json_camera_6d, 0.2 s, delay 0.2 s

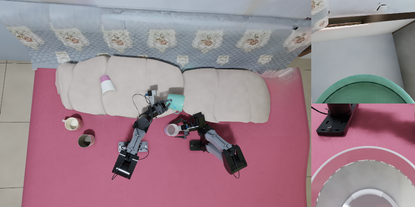R 131 181 1163, -95 20 24, -16 -97 20, 92. L 84 -13 930, 83 -53 -20, -21 3 -98, 80. Camera 1220, 9 -15 -98
{"right": {"position": [0.131, 0.181, 1.163], "rotation": [-0.272, -0.157, -0.950, -0.157, -0.966, 0.204], "gripper": 0.092}, "left": {"position": [0.084, -0.013, 0.930], "rotation": [-0.522, -0.849, 0.083, -0.210, 0.034, -0.977], "gripper": 0.080}}

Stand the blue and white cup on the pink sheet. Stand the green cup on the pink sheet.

{"right": {"position": [0.155, 0.159, 1.102], "rotation": [-0.204, -0.049, -0.978, -0.174, -0.981, 0.086], "gripper": 0.088}, "left": {"position": [0.084, -0.013, 0.930], "rotation": [-0.522, -0.849, 0.084, -0.209, 0.031, -0.977], "gripper": 0.060}}
